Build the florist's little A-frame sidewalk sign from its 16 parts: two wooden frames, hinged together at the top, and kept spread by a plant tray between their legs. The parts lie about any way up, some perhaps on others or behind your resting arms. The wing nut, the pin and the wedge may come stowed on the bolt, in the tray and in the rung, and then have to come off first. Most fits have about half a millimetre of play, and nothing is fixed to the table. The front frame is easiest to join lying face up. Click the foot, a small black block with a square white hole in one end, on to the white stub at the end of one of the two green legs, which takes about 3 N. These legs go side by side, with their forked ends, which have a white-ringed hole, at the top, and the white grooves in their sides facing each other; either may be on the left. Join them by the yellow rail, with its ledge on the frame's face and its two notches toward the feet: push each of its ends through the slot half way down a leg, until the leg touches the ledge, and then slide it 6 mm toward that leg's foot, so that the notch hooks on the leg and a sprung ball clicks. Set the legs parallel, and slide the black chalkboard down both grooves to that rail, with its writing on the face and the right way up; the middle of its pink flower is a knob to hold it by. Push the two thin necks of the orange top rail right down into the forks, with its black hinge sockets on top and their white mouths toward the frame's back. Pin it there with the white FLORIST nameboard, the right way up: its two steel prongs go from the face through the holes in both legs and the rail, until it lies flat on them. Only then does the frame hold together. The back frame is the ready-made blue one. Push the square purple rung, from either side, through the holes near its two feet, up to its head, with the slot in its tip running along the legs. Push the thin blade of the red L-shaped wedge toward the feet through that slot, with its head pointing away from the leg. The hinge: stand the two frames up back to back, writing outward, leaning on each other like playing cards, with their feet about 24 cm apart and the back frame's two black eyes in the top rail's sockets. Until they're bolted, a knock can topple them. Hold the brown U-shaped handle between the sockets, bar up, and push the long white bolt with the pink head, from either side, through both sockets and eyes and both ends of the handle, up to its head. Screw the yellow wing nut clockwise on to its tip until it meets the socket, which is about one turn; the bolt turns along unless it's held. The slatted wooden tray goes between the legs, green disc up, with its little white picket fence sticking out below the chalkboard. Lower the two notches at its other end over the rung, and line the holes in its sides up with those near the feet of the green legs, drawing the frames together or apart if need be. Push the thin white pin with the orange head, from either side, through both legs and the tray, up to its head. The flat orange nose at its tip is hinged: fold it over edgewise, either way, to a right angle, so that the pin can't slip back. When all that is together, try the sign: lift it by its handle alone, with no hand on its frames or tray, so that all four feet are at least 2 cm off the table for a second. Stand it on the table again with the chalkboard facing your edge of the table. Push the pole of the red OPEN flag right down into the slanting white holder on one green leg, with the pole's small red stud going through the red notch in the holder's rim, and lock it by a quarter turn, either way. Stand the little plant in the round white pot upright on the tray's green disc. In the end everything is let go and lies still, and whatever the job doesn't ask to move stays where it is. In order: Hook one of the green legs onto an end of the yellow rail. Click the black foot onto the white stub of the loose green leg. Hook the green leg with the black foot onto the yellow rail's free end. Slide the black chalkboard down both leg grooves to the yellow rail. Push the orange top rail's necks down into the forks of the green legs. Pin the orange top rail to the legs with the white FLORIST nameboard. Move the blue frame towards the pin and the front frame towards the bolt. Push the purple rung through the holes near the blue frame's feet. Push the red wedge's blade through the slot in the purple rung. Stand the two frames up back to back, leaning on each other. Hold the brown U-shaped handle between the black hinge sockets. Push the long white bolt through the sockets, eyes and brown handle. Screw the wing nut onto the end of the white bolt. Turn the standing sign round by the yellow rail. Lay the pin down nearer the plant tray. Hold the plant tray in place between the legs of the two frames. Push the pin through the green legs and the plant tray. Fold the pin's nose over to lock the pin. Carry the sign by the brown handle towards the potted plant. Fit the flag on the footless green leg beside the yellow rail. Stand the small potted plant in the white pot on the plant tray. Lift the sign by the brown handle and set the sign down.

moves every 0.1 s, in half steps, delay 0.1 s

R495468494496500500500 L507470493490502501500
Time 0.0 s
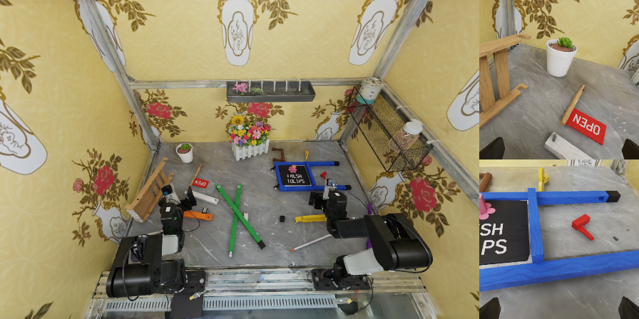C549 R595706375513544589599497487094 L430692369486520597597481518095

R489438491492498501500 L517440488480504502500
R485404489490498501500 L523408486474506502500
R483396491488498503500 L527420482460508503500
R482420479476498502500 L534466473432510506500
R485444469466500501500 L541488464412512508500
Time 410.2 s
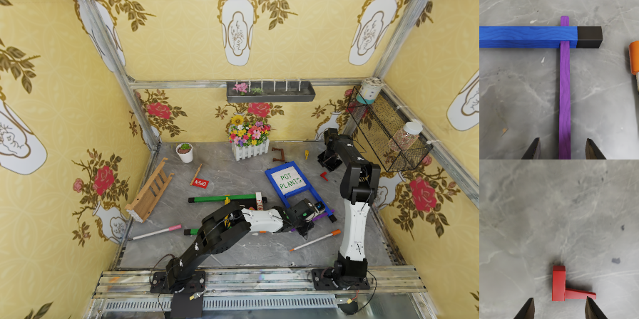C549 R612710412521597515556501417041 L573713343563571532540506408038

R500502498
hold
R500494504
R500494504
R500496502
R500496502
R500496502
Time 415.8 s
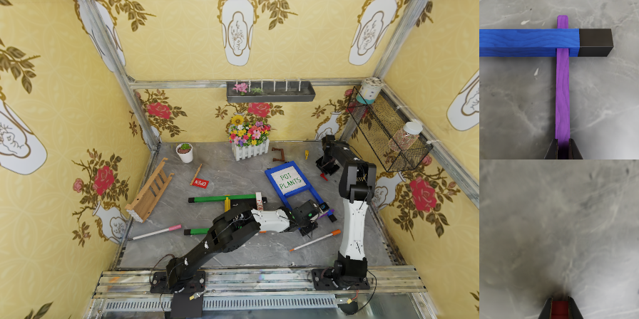C549 R614722413521597515555501416013 L579720346562572532540507408010

R479452391504516504490
R477462392510518503490
R472486386512518503490
R470502380512518503490
R473510392510516503490
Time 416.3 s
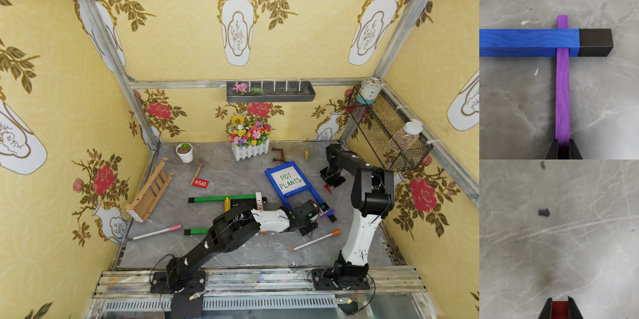C549 R610716387521597511546500411013 L579720346562572532540507408010

R478508412512516503490
R486500459512510503490
R489498489510506501490
R493496509508502501490
R493498507
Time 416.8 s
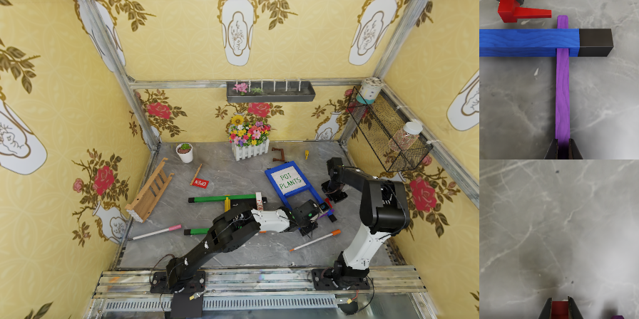C549 R608718372521597513538504408013 L579720346562572532540507408010

R492498501
R492500499
R494500497
R496498496
R498498498
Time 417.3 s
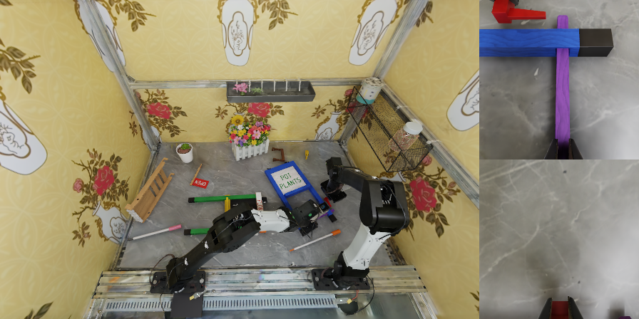C549 R607718373521597514538505408013 L579720346562572532540507408010

hold
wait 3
R496506496
R495510492
R495514490
R495516492
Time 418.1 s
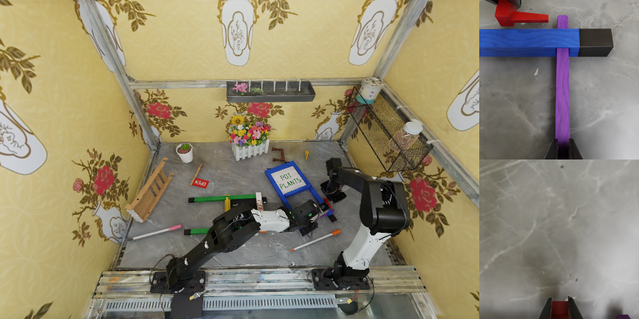C549 R607718372521597514539505408013 L579720346562572532540507408010

R496516496502500502490
R496512500
R498506504
R499502506
R500502504
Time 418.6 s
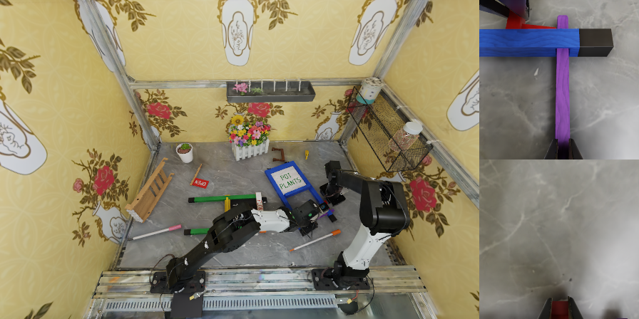C549 R606721370520597513539504408013 L579720346562572532540507408010

R500502504
hold
hold
hold
hold
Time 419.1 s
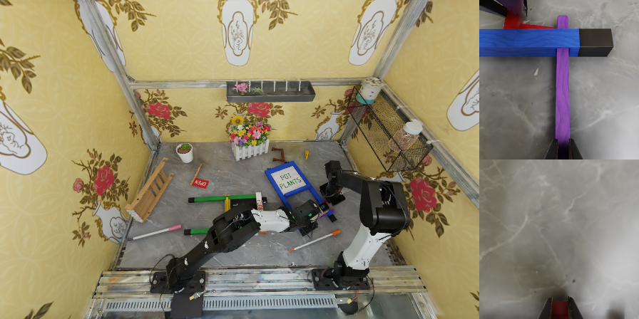C549 R606721371520597514539506408013 L579720346562572532540507408010

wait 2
R502502496
R503500492
R505500488
R507498487
R507496485
R509498483
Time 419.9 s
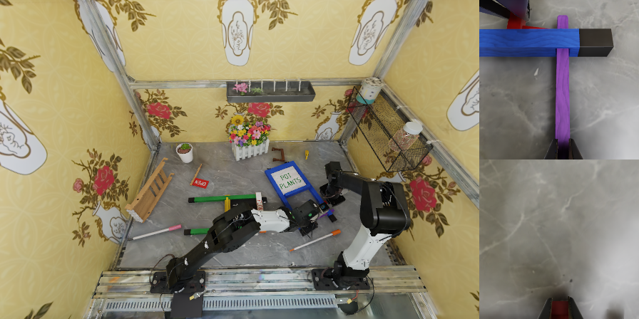C549 R606721370520597515539506408013 L579720346562572532540507408010

R508498481
R508500477
R506500481
R505500486
R503500488494496501490
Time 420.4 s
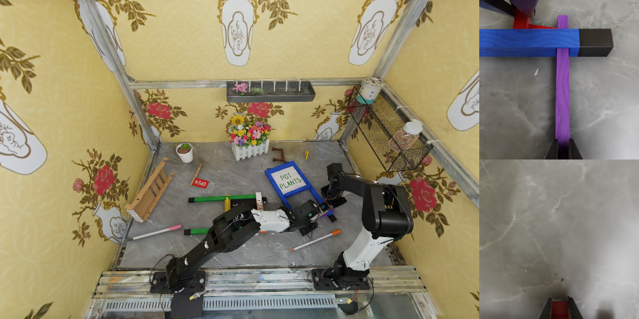C549 R607721369520596517538508408013 L579720346562572532540507408010

R503500488494496501490
R503500488
R503500488
R503500490
R503500490
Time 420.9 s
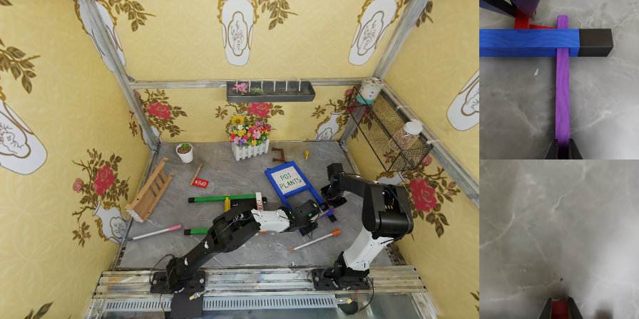C549 R607721368520597516539507408013 L579720346562572532540507408010

R501500492
R502500496
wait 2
L479540490495500512490
L460580481490502525490
R505502486498502498490 L457578492492498525490
R508504473496502498490 L452576502492494523490
R511506461492502499490 L451574508494492525490
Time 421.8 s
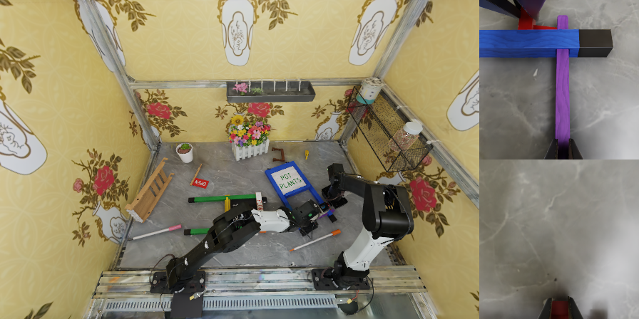C549 R607721367520597515540506408013 L580720346562571532539507408010

R512508453490500497490 L447574513494490525490
R512510451488500497490 L445572519494486525490
R512510449488500497490 L442572525496484524490
R506510459488500499490 L442572525496484524490
R507510461486500499490 L442572525496484524490
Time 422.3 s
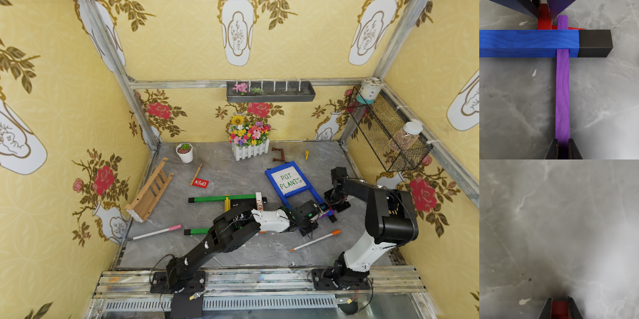C549 R609721363521597515539506408013 L580720345562571531539506408010

R502504480492500501490 L452574502494492525490
R498498498500500500490 L462576479490502523490
L481538490497500512490
L500500500502500500490
hold
L498502504
R500500496 L498502502
hold
L498504502
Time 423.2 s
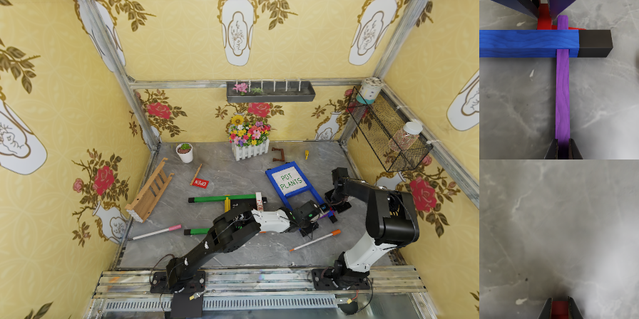C549 R609721362520597515539506408013 L580720345563571531539506408010

L498502502
L496504504
L496502504
L498502502
L496502502
L498504502
L498502504
L498502502
R500500500500500500514 L498502502
R500500500500500500507 L498502502
R500500500500500500505 L498502502
R502504498 L497502506
R502506502 L497502506
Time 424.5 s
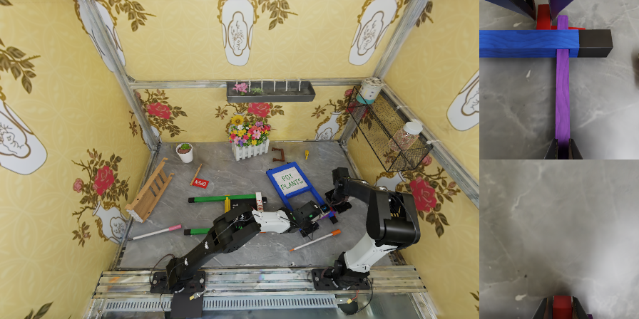C549 R609720362520597515539506408020 L580720344563571531538507408010

R502506502 L497502506
R502506502 L497502506
R502494504 L497502506
R504484504 L496502504
R502476500500500500516 L497502506
R497468494500500500516 L496502504
R493472487498498500519 L496502504
R491478487500500500511 L496502504
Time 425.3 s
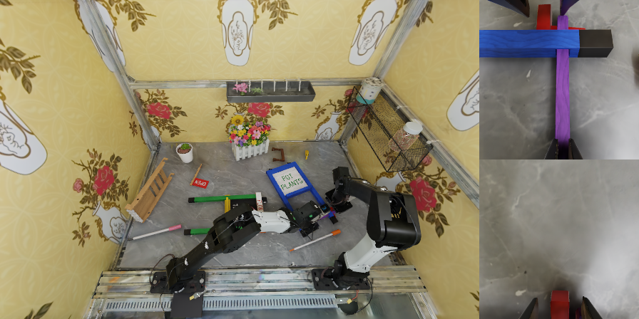C549 R609718360520597514539505408038 L580720344563571531538507408010

R492484495504500500506 L496502504
R492488501 L496502504
R492494503506500499500 L496502504
R495498506506500499500 L498502504
R495498510508500499500 L498502504
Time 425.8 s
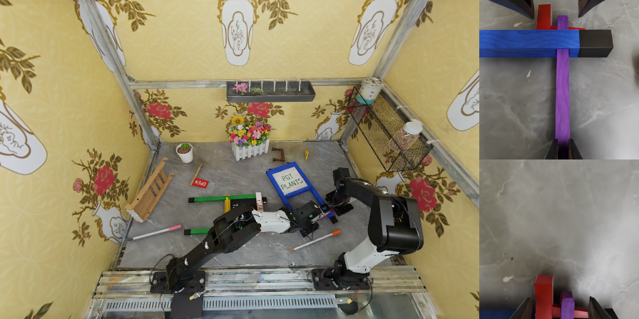C549 R608717357519597511539503408046 L580720344563571531538507408010

R497494514508500499500 L498502502
R497492516510500499500 L498502502
R498490518510500499500
R498492518510500499500
R497492516508500499500 L498502502
R497492516508500499500
R499492514506500499500
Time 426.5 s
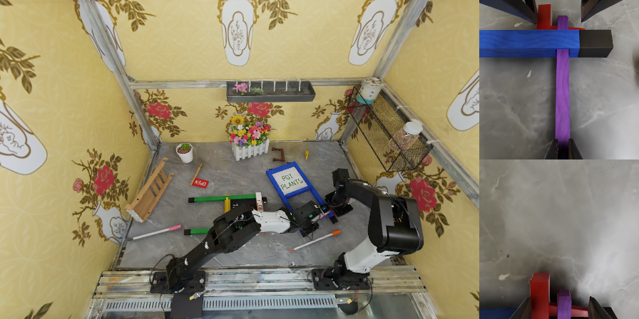C549 R608718357519597512539503408046 L580720344563571531538507408010

R501494510
R501496508
R501496506
R500498504
R500498504
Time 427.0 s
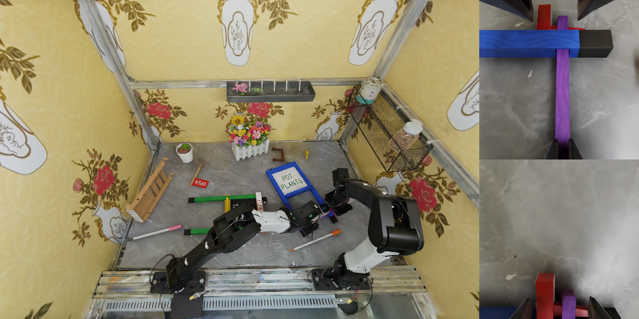C549 R607717358520597513539505408046 L580720345563571531538507408010

R500498504
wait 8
R500508500
R500512500
R500518500
R500520498
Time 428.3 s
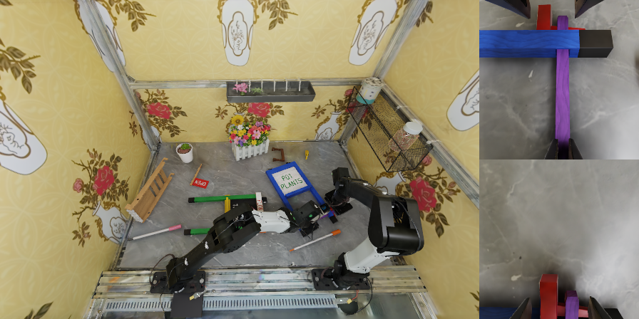C549 R608717359520597515539506408046 L580720345563571531539507408010

R499526494
R499532490
R499532486
R499530484494500501479
R498526482494500501479
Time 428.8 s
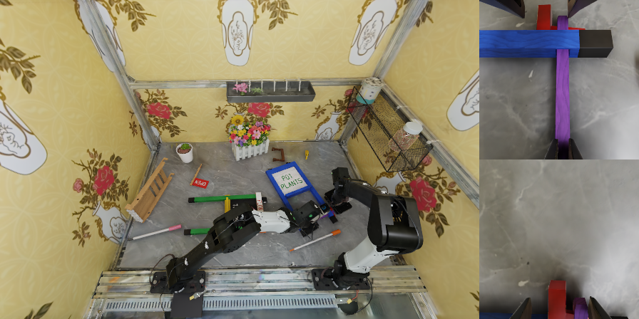C549 R608718361520596517539508408041 L580720345563571531539507408010

R498524482492500501488
R497522484492500501500
R497522484492500501500
R497522484492500501500
R497522484492500503500
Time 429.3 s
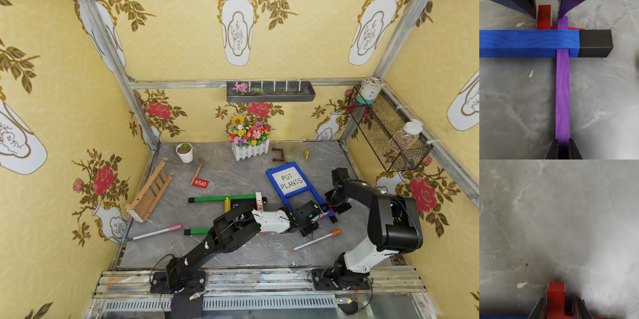C549 R608718361521596517539508408025 L580720345563571532539507408010

R497520484492500503500
R496520482492500503500
R496520482492500503500
R496520482492500503500
R494520482492500505500
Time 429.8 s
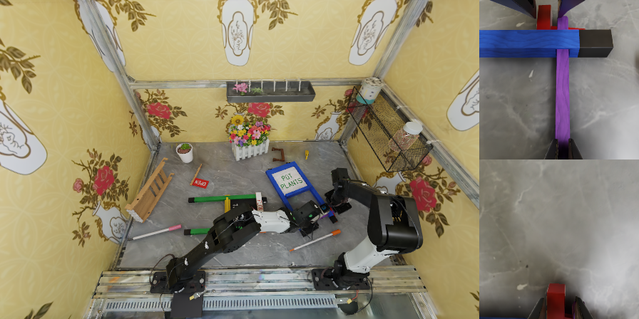C549 R608718361522596518539508408025 L580720345563571532539507408010

R494520482492500505500
R494520482492500505500
R494520482492500505500
R494520482490500505500
R494520480490500505500
R492520481490500505500
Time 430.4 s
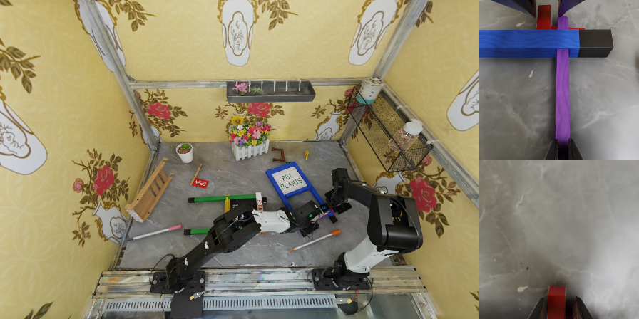C549 R609718361522596518539508408025 L580720345563571532539507408010

R492518481490500505500
R492510481490500505505
R492500481490500505505
R492500481490500505519
R492502481490500505517
R492502481490500505509
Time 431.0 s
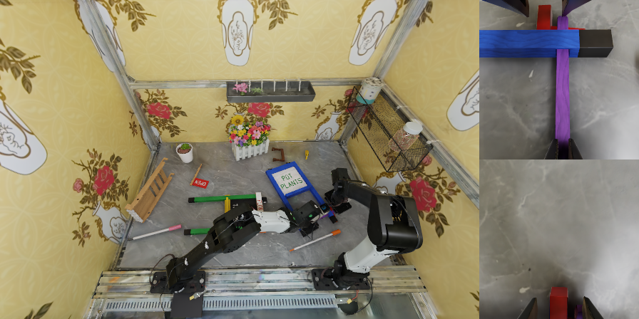C549 R609718361523596519539509408041 L580720345563571532539507408010

R492500483492500505500
R495496492
R496494496
R498498500
R498502502
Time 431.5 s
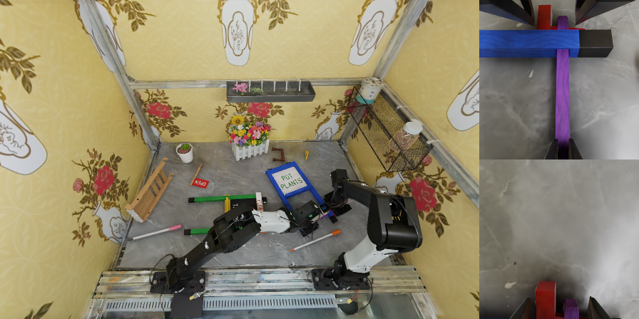C549 R608720358521597514539505408046 L580720345563571532539507408010

R500506504
R500510504
R500508502
R501504506
R501502508
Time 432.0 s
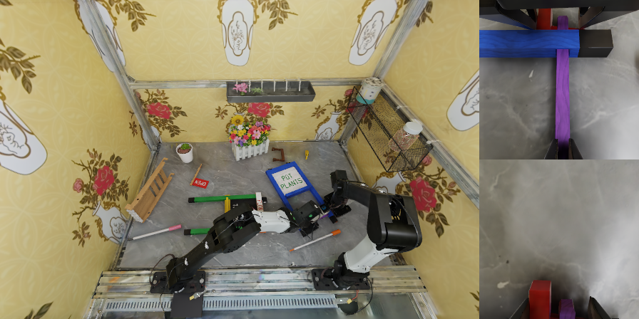C549 R607721358520597513539504408046 L580720345563571532539507408010

R501502508
R501500508
R501500506
R500500504
hold
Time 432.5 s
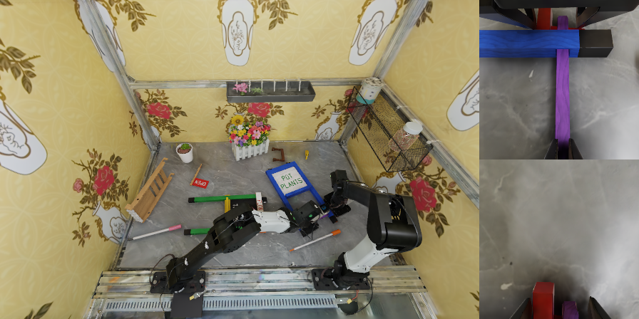C549 R607721358520597514539505408046 L580720345563571532539507408010

hold
hold
hold
R500500500500500500478
R500500500500500500478
